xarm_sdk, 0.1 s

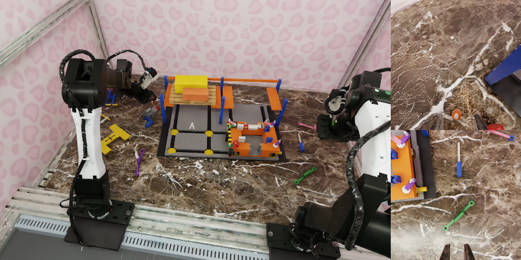R 241 -347 209, 43 -1 -90, -1 -100 0, 13. L 522 283 53, 57 -42 -71, -60 -80 0, 30. Camera -278 -32 746, 67 10 -74, 15 -99 0
right.set_servo_cartesian([241.1, -346.9, 209.4, 179.8, -25.4, -0.2])
right.set_gripper_position(116)
left.set_servo_cartesian([522.4, 283.5, 52.8, -179.6, -44.9, -37.3])
left.set_gripper_position(261)

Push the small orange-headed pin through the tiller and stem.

right.set_gripper_position(103)
left.set_servo_cartesian([528.6, 281.2, 48.4, -179.5, -45.1, -36.9])
left.set_gripper_position(258)
